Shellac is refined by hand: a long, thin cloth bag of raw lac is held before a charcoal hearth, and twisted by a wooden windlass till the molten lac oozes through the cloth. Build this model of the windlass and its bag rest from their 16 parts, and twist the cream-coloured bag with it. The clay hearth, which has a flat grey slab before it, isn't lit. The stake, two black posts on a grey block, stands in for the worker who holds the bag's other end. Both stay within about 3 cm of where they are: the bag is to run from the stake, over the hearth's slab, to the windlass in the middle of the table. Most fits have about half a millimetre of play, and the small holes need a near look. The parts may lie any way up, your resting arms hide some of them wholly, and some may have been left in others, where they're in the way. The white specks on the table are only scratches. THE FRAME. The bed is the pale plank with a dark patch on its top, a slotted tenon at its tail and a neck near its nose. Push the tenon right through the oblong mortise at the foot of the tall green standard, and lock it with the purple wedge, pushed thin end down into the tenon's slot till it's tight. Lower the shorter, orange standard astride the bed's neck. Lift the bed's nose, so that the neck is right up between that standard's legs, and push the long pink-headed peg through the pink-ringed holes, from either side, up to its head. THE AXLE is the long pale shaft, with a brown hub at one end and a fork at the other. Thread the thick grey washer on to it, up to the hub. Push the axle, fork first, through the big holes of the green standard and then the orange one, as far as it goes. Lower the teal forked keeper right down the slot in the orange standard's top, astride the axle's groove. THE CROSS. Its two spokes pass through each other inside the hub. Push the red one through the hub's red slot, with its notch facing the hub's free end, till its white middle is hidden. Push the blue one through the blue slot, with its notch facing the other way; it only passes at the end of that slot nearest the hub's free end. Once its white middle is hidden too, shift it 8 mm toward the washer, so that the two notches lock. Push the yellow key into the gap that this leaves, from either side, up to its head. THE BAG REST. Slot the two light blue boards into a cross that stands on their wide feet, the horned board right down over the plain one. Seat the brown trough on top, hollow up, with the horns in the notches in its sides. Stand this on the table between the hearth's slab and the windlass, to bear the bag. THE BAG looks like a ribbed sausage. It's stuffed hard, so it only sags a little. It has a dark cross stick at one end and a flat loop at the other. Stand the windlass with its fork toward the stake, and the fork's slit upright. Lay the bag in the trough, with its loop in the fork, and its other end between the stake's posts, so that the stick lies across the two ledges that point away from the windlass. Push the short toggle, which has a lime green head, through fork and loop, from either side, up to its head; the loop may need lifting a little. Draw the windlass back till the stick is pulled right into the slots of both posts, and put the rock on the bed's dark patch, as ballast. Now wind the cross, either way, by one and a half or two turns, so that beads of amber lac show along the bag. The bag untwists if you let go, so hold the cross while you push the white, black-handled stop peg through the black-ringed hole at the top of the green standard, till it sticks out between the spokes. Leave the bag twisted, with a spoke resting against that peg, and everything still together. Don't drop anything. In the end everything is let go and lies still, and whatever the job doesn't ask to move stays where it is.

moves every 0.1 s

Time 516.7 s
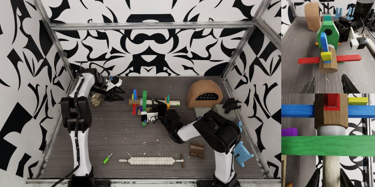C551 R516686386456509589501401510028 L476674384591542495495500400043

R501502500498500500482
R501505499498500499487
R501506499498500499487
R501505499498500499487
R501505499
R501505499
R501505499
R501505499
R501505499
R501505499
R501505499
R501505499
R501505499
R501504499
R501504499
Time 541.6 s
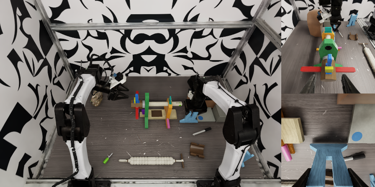C551 R574696369500600497600500501059 L483662379591542502502500400043

R497499503
R497499502
R498499501
hold
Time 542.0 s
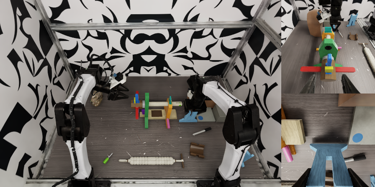C551 R573696370500600498600500502059 L483662379591542501502499400043

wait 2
R501499504
R502500508
R501500515
R501503516
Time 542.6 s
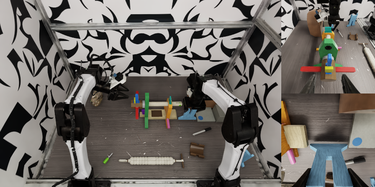C551 R572695374499600501600501502059 L483662379591542502502500400043

R501505514
R503505506
R504504503497500499490
R504503503
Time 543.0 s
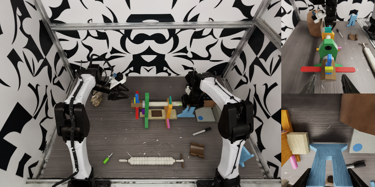C551 R571695378499600501600501502059 L483662379591542502502500400043

R504502505
R504503506
R505504505
R505504505497500499490
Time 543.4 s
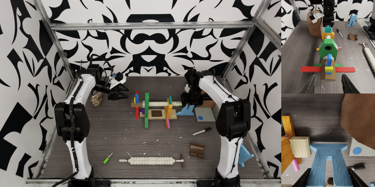C551 R571695381499600501600501501059 L483662379591542502502500400043

R505504501497500499490
R505504499497500499490
R505504497
R505504497
R505504497
R505504497
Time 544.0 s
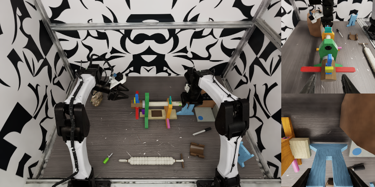C551 R571695382499600501600501501059 L483662379591542502502500400043

R505503498
R504502498
R502501499
hold
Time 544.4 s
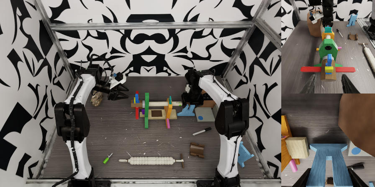C551 R572696381500600499600500501059 L483662379591542502502500400043

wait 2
R500500500
R500501500
R500503500
R500505500
R500507500
R500509500
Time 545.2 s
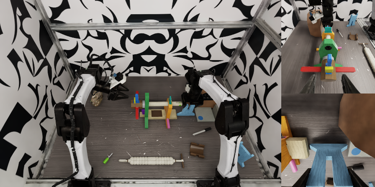C551 R572696381500600499600500501059 L483662379591542502502500400043

R500509499
R500508498
R500507498
R500507498
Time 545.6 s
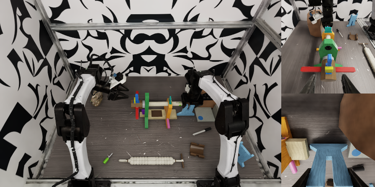C551 R572697382500600500600500501059 L483662379591542502502500400043

R500507498
R500506497
R500505498
R500503499
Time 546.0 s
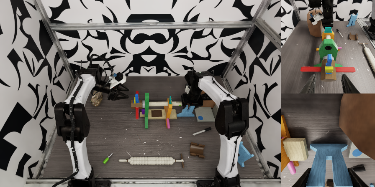C551 R572698381500600499600500501059 L483662379591542502502500400043

hold
hold
hold
hold
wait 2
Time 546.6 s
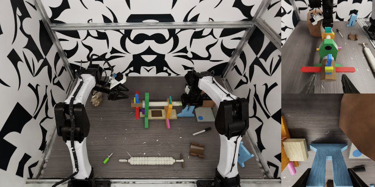C551 R572699381500600499600500501059 L483662379591542502502500400043

R500500500500500500514
R501500500500500500507
hold
hold
